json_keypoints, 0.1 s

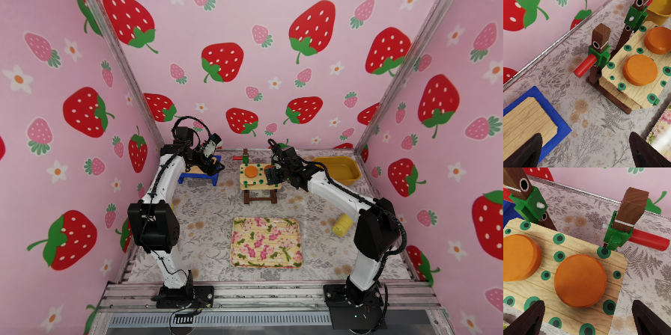R 438 -44 195, 66 25 -71, 36 -93 1, 86. L 461 214 238, 47 -52 -71, -75 -66 -1, 87. Camera -116 63 893, 64 0 -77, -1 -100 0
{"right": {"points": [359.2, -74.1, 280.5, 419.0, 5.3, 194.7, 457.2, -94.0, 195.5]}, "left": {"points": [404.4, 275.8, 323.6, 421.2, 178.2, 237.2, 500.8, 249.1, 238.5]}}

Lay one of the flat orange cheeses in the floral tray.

{"right": {"points": [361.2, -69.6, 284.5, 422.0, 10.0, 199.7, 459.9, -89.3, 200.4]}, "left": {"points": [406.0, 277.4, 323.6, 420.0, 177.7, 239.7, 500.6, 246.1, 238.5]}}
